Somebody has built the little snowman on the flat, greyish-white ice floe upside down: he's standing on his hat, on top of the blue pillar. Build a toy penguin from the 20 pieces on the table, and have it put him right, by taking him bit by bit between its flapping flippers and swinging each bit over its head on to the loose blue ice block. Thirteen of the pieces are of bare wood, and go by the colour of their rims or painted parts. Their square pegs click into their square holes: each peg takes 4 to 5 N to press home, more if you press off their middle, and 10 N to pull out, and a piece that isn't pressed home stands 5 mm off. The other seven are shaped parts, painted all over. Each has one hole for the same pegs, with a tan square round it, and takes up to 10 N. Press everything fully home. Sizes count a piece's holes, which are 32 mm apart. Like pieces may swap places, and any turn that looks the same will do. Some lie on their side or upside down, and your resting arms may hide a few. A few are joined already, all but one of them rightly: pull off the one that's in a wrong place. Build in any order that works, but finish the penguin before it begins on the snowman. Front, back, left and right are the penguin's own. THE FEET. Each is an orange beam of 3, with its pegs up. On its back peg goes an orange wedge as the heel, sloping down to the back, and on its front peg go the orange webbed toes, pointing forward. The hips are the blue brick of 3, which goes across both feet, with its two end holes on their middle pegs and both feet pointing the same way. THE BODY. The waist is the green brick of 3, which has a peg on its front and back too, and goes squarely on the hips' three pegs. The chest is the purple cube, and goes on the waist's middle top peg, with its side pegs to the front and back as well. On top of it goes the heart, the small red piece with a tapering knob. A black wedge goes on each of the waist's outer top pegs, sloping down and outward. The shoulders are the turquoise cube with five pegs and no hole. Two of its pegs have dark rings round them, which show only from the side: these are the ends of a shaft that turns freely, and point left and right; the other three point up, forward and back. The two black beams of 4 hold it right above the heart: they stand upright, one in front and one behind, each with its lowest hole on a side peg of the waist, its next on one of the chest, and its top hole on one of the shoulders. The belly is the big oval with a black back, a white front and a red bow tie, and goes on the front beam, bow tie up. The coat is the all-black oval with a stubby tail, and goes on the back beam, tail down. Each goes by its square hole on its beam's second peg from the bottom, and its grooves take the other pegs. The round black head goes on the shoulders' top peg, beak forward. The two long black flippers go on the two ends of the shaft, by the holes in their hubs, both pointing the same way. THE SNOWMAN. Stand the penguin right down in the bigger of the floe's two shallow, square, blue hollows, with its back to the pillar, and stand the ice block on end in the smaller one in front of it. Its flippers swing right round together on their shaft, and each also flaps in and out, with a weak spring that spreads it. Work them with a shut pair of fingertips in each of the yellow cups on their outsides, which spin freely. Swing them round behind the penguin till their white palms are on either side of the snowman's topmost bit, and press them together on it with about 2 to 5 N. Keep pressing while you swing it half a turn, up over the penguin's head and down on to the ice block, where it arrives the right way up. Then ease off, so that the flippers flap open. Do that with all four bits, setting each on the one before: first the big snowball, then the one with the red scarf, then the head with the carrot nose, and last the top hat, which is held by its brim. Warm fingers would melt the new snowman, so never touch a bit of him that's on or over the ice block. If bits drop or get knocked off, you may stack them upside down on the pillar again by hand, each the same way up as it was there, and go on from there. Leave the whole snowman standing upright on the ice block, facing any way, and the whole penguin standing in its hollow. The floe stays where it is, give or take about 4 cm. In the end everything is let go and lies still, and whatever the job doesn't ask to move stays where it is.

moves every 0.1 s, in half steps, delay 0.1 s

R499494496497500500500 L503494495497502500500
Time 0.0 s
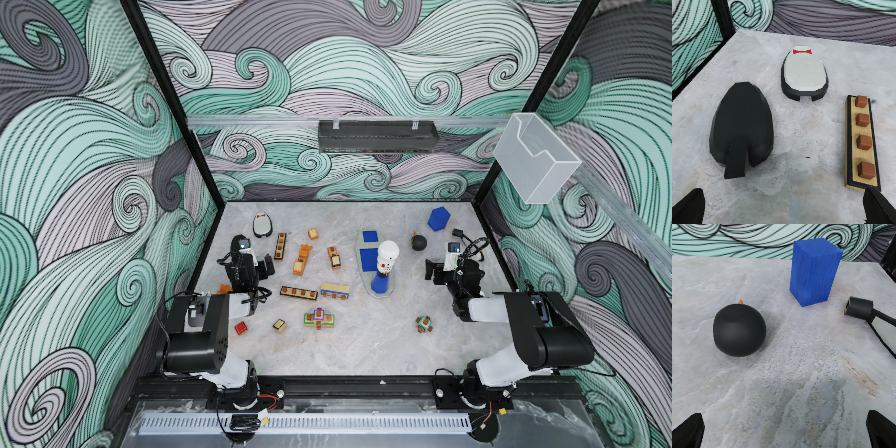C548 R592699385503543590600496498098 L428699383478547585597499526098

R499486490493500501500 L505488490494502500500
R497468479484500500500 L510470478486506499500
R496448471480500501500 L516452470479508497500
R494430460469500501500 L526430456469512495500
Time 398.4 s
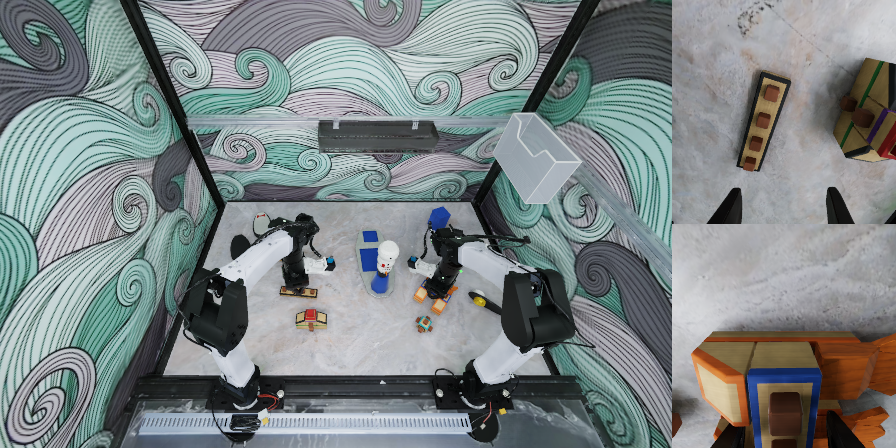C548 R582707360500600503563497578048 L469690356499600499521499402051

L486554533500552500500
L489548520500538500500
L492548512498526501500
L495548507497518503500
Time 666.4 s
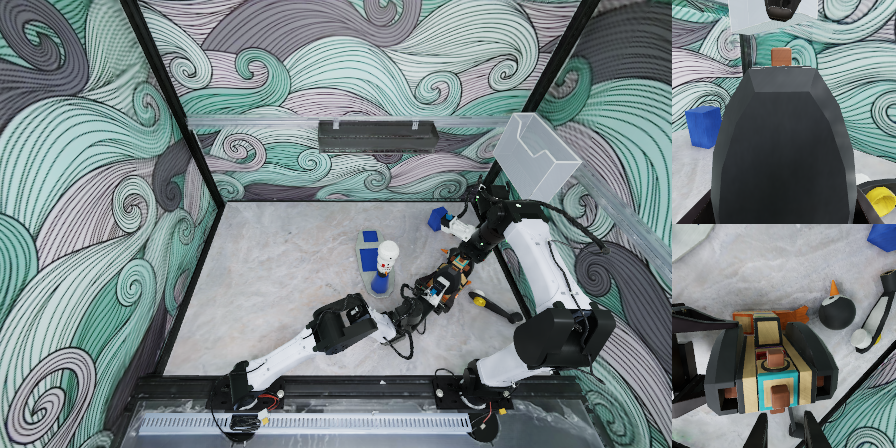C548 R594664367501596527572481566020 L587694360572487568569500427078

R503470495 L483484486498494501490
R503478492493500498500 L471484475498492501490
R504494489492500499500 L461484465500488503490
R503504492492500499500 L459484462500488503490
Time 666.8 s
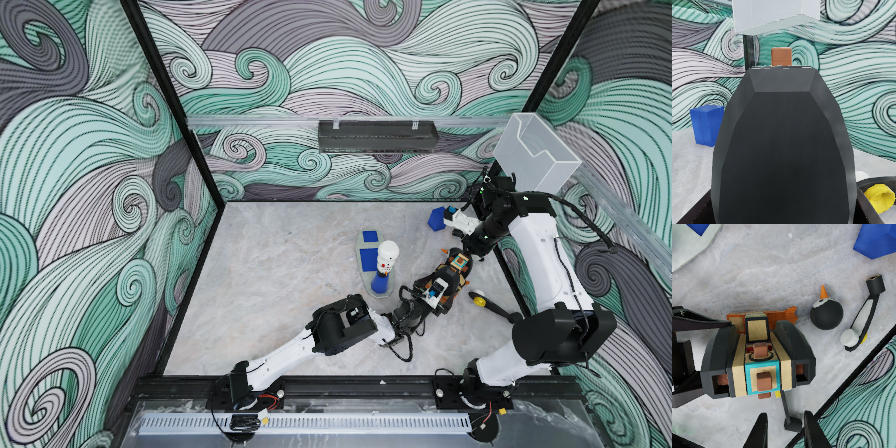C548 R594657368501596528572480566020 L584694359571487570570499429078

R505508493493500498500 L469484471500490503490
R505506496 L472482474500490503490
R503506497 L473482478500492503490
R504506499 L473482475500492503490
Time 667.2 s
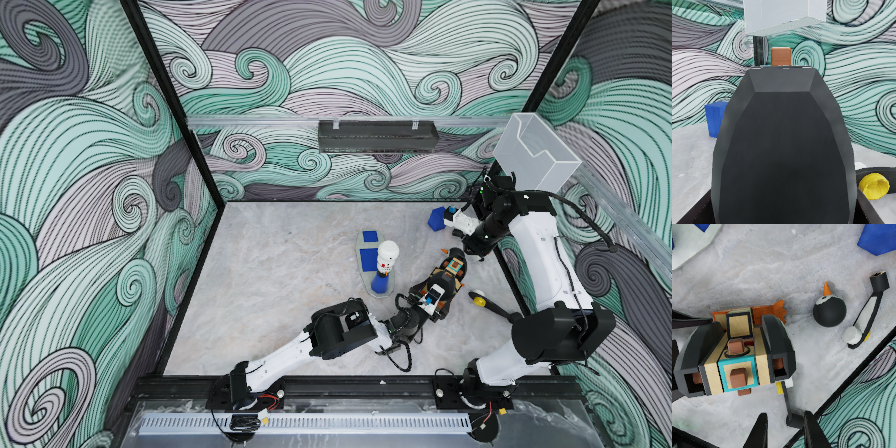C548 R594657367501596526572481566020 L580694354567487573574499432078

R503504500 L476482478500494503490
R503506500 L480486480
R503504500 L483492483501496502490
R503504500 L487492488
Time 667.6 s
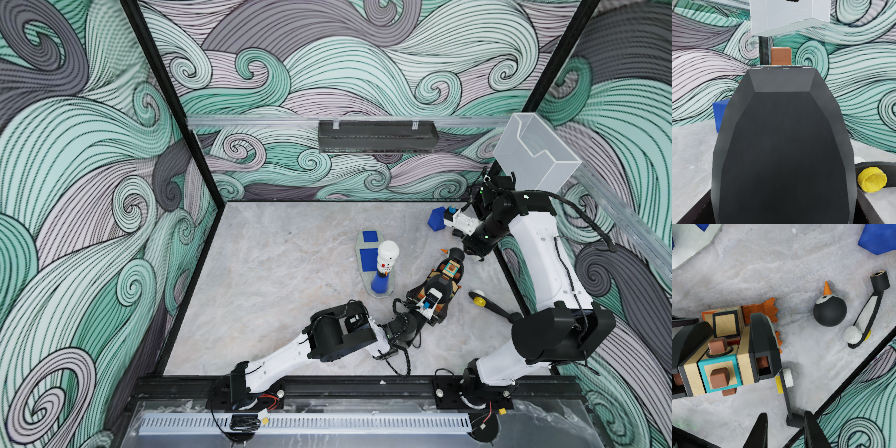C548 R594657367501596526572481566020 L578694352565487575576499435078

R503504500 L489498491
R503504500 L492504491
R503504500 L492504491
R503504500 L493502492
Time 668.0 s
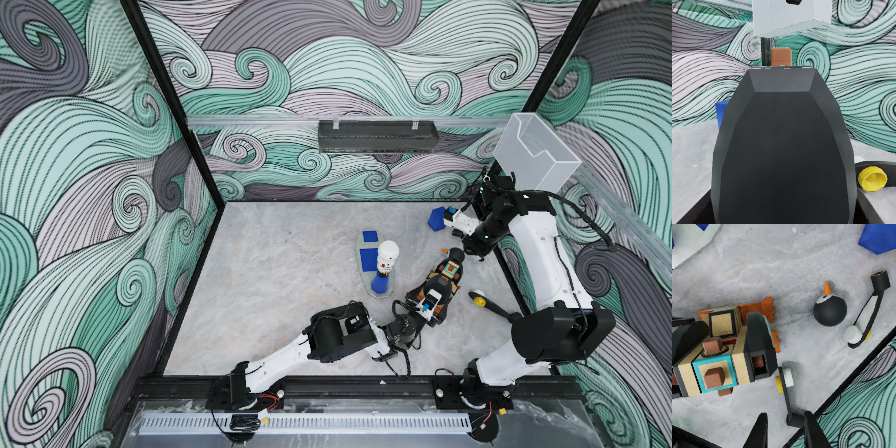C548 R595658367501597526572481566020 L577694351564487576576499435078

L492502494
L493502492
L493502492
L492502494
L492502494
L493502492
L493502492
L493502492
L493502492
L493502492
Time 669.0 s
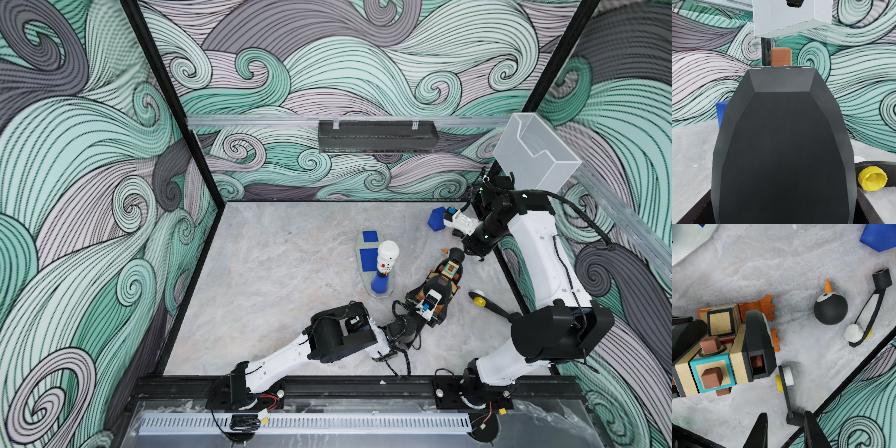C548 R595658367502597525572481567020 L577694351564487576576499435078

L495502494
L496502495
hold
hold
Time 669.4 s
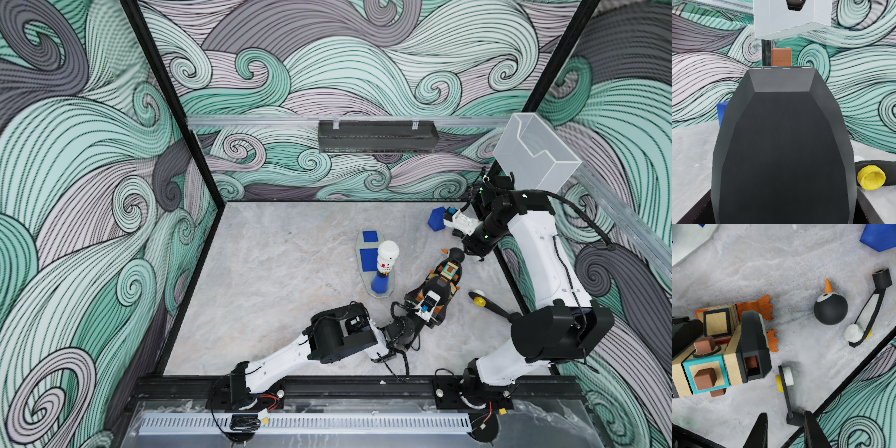C548 R595658367502597525572481567020 L576694351564486576576499435078

hold
hold
R503492503504500502500
R507486508505498503500
R513468518514496507510
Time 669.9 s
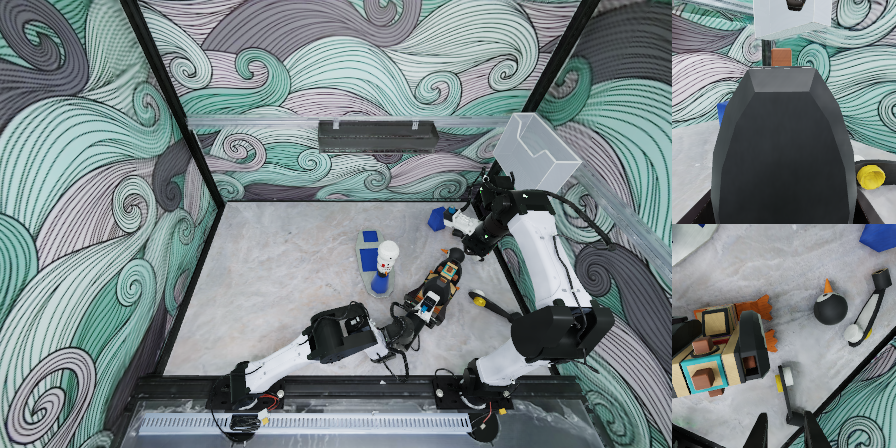C548 R595658367502597525572481567020 L576694350564486576576499435078

R519452526521494509510
R527450537524488516519
R529452546527484519514
R530492553517480522526
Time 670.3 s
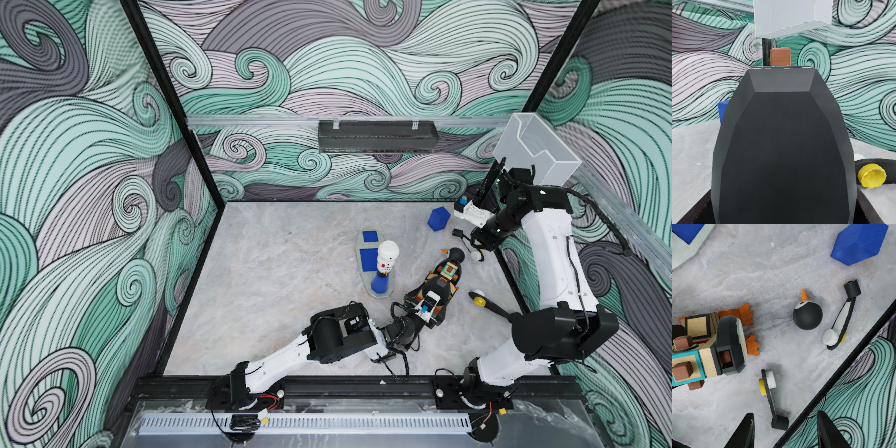C548 R600650371499594535573476565040 L576694350564487576577500436078

R526528557508478525519
R519546555503476524510
R517552557501478526519
R519550555501480526519
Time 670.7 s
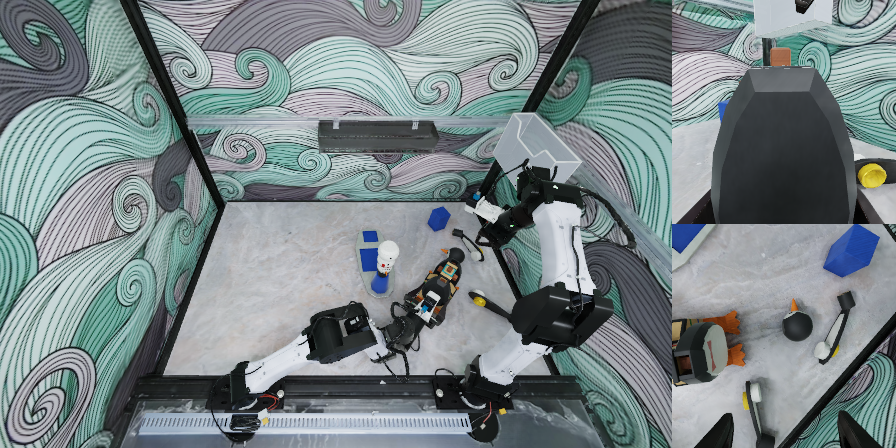C548 R608655378488593534571484569066 L576694350564487576577500436078

R519546552501482526510
R515556545504484523500
R509564537506486522500
R502568530506488519500
